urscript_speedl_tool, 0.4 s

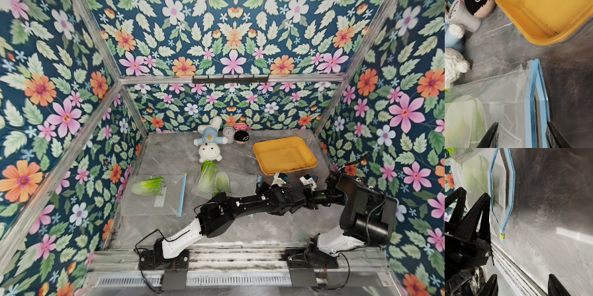R 313 782 340, -82 55 14, 55 83 -10, 43. L 178 785 407, -19 59 78, 75 60 -28, 43. Camera 890, -1 77 64, 100 1 0

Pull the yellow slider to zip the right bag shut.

speedl(in_tool([-0.033, -0.026, 0.051, -0.02, 0.03, 0.06]), a=5) # right
rq_move(145) # right
speedl(in_tool([-0.064, -0.034, -0.098, 0.00, 0.36, 0.35]), a=5) # left
rq_move(142) # left
